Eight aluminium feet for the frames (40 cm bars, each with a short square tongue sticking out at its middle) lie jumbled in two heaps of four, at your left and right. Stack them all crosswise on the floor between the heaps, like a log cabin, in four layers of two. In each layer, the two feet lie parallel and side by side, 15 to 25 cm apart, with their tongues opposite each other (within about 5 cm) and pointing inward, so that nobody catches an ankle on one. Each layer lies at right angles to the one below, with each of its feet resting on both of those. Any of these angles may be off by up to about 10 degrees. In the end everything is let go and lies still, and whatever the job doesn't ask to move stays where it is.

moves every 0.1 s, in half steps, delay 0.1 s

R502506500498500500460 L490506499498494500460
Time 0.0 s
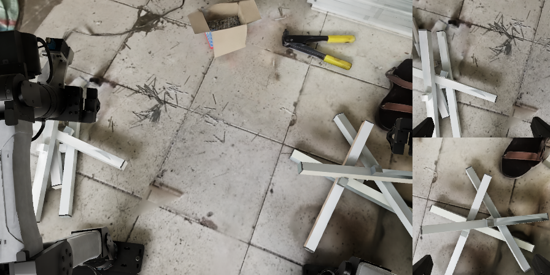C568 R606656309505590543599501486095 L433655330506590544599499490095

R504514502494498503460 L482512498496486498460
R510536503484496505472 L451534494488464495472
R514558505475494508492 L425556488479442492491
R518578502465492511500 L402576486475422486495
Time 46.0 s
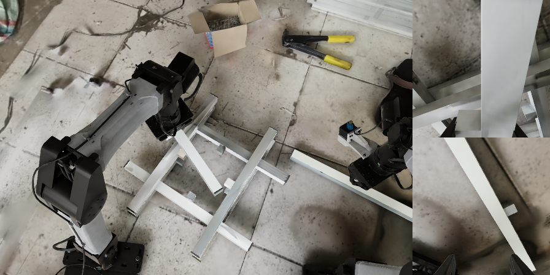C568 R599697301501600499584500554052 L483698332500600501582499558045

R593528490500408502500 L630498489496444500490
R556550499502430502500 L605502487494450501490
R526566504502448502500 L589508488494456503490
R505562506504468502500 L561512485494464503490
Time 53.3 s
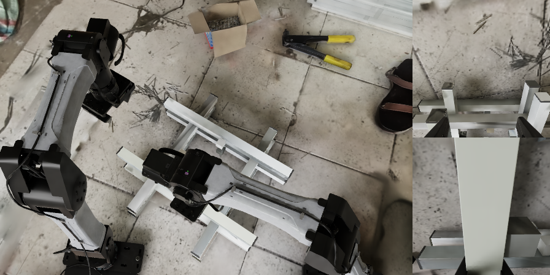C568 R494701286499600500556500583024 L446685341501600501555499584067

R499506506
R500500504
R500498504
hold
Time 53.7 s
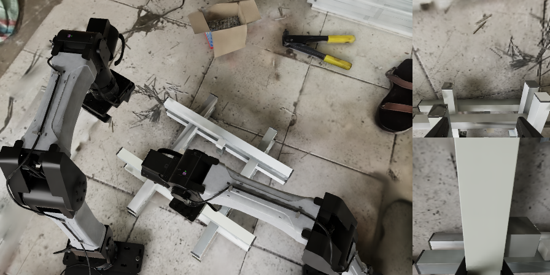C568 R494702286499600500556500583024 L446685341501600501555499584067

R502508502
R502516502502498500490
R504528500
R502532502
R498524504
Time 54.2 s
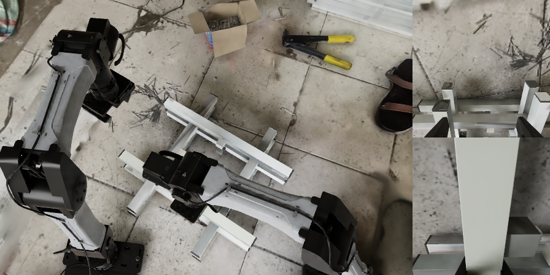C568 R495706286501600499556500583024 L446685341501600501555499584067

R495514506
R495504506
R496500504
R500498504
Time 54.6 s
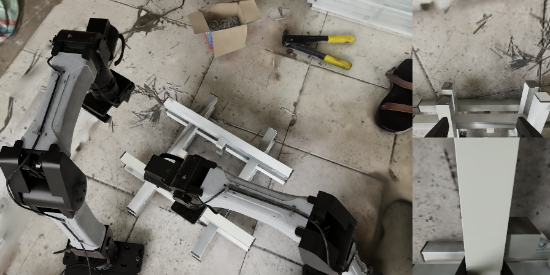C568 R494709286500600500556500583024 L446685341501600501555499584067

R500496504
R502496502
R502496502
R502496502502496500524
R502496502502496500524
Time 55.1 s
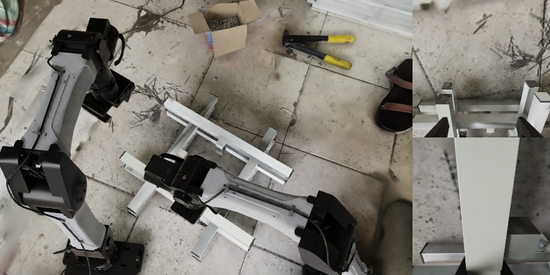C568 R494709286500600500556500583025 L446685341501600501555499584067

R502496502502498500521
R502496502
R502484500
R502472500
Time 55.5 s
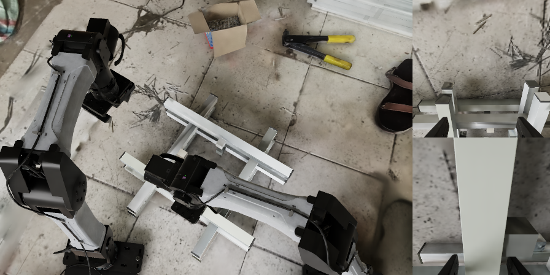C568 R494709287500600501555499584047 L446685341501600501555499584067

R502432498
R500394498
R533382515500500502507
R575396528498500496507
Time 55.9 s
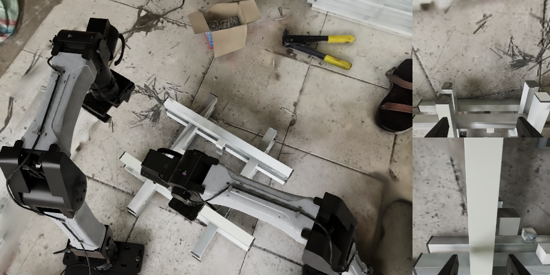C568 R493700288497600502555500584049 L446685341501600501555499584067

R624430541495500490500
R644444560495500492500
R646458560
R639470554498494496500
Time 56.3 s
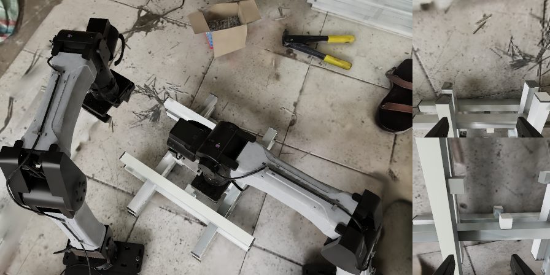C568 R509689297499600502557499582054 L446685341501600501555499584067

R621480548498492498500
R608486545498490498500
R592488538498490498500
R581488533498490500500
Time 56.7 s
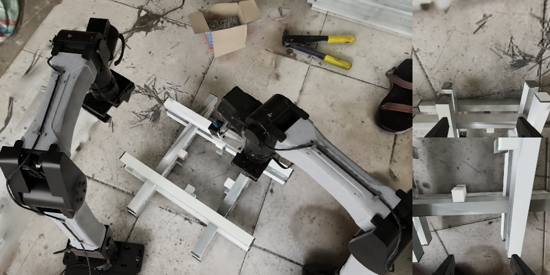C568 R529686307500600502558499582054 L446685341501600501555499584067

R562490521498490500500
R549490512498492500500
R530490501498494500500
R520492496
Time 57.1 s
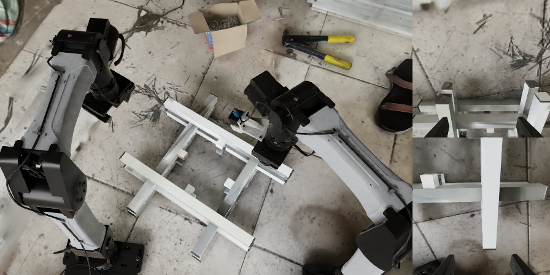C568 R539686312500600502556498583054 L446685341501600501555499584067

R511492493
R509492491
R507492491
R507492491
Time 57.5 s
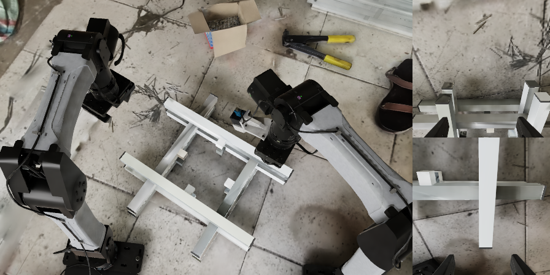C568 R540686313500600502554498584054 L446685341501600501555499584067

R507492491
R507492491
R503494494
R502498496
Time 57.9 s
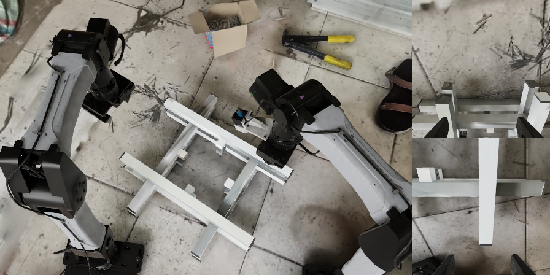C568 R541685312501600501555499584054 L446685341501600501555499584067

hold
hold
hold
hold
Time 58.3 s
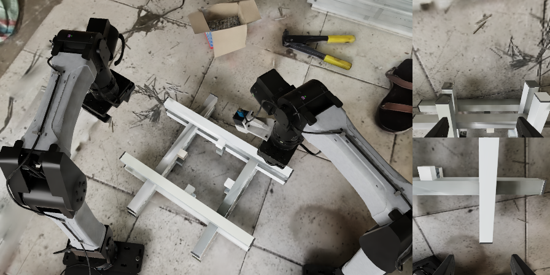C568 R541684312501600501555499584054 L446685341501600501555499584067

hold
hold
hold
hold
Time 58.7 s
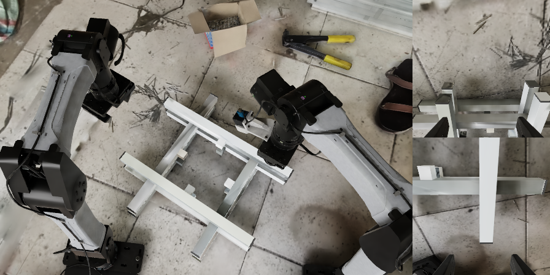C568 R542685312501600501555499584054 L446685341501600501555499584067

hold
hold
hold
hold
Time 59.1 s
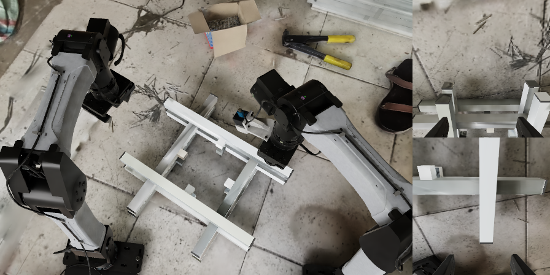C568 R542685312501600501555499584054 L446685341501600501555499584067

hold
hold
hold
hold
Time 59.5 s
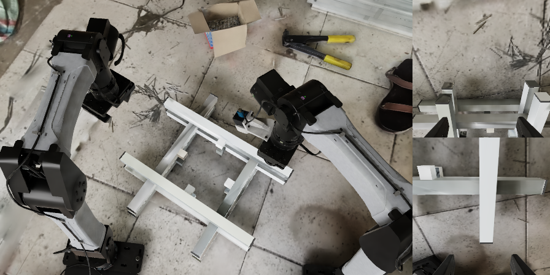C568 R542685312501600501555499584054 L446685341501600501555499584067

done
